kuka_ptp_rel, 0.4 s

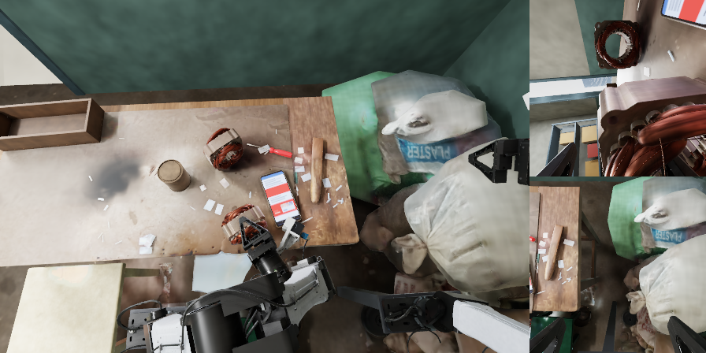R joints -12 77 98 -83 -7 -11, 280 -347 321, 48 2 -88, 2 -100 -2, 95. L joints -75 125 66 -87 -71 -56, 218 118 97, 85 50 -18, -16 -7 -98, 76. Camera 113 78 727, 35 -2 -94, -5 -100 0

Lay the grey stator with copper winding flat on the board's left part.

L: PTP_REL {A1 1.13, A2 -0.39, A3 -0.51, A4 1.79, A5 -0.87, A6 1.76}
L: GRIP(75.0)
